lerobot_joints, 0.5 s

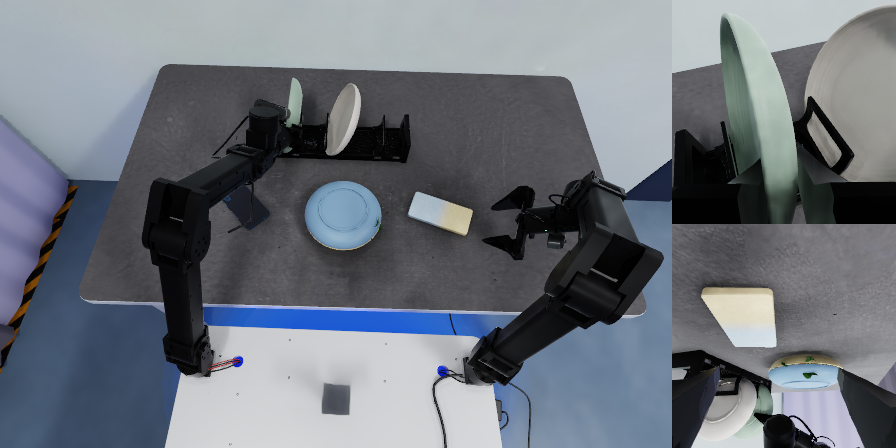R joints -29 101 71 -68 -44 77, 311 -346 112, 26 65 -71, -93 37 0, 91. L joints -16 119 84 8 6 2, 570 124 133, 82 -34 -46, -38 -93 2, 11. Camera -99 11 882, 46 0 -89, 3 -100 1
{"right_j1.pos": -29.3, "right_j2.pos": 101.2, "right_j3.pos": 71.5, "right_j4.pos": -68.1, "right_j5.pos": -44.4, "right_j6.pos": 77.5, "right_grip.pos": 99, "left_j1.pos": -16.0, "left_j2.pos": 119.5, "left_j3.pos": 84.5, "left_j4.pos": 8.0, "left_j5.pos": 5.9, "left_j6.pos": 2.0, "left_grip.pos": 12}

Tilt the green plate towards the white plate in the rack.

{"right_j1.pos": -29.3, "right_j2.pos": 101.2, "right_j3.pos": 71.5, "right_j4.pos": -68.1, "right_j5.pos": -44.4, "right_j6.pos": 77.5, "right_grip.pos": 100, "left_j1.pos": -15.0, "left_j2.pos": 118.4, "left_j3.pos": 83.1, "left_j4.pos": 10.3, "left_j5.pos": 8.0, "left_j6.pos": -1.7, "left_grip.pos": 0}
